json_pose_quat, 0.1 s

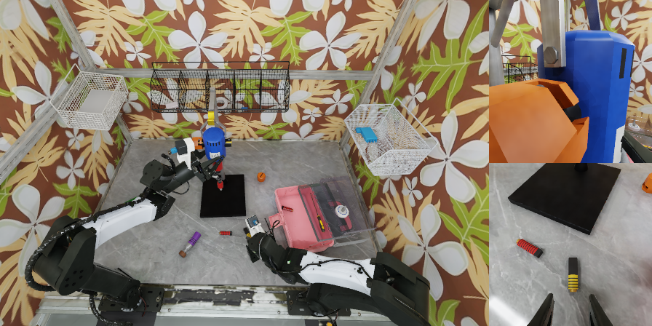R 195 -90 62, 68 39 -62, 50 -87 -1, 33. L 349 29 352, 50 -82 29, -85 -52 -1, 62. Camera -127 -66 871, 64 1 -77, 2 -100 0
{"right": {"position": [0.195, -0.090, 0.062], "rotation": [0.114, -0.872, -0.229, -0.418], "gripper": 0.033}, "left": {"position": [0.349, 0.029, 0.352], "rotation": [0.390, 0.518, -0.297, 0.701], "gripper": 0.062}}

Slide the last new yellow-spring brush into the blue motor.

{"right": {"position": [0.201, -0.082, 0.037], "rotation": [0.125, -0.867, -0.239, -0.420]}, "left": {"rotation": [0.390, 0.517, -0.297, 0.701], "gripper": 0.050}}
